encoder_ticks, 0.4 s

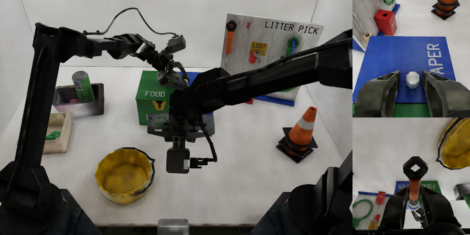R joints 66 0 35 147 -52 90, 212 -14 168, 42 -2 -91, 5 100 0, 20. L joints -19 42 -15 -56 62 101, 480 -33 140, -4 -74 -67, -100 5 0, 33. Camera -257 -6 697, 72 1 -70, 1 -100 0
2804,2045,2446,3725,1461,3078,20,1837,2524,1876,1413,2751,3196,33

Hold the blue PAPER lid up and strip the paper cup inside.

2804,2045,2446,3725,1461,3078,0,1837,2523,1877,1413,2751,3194,13
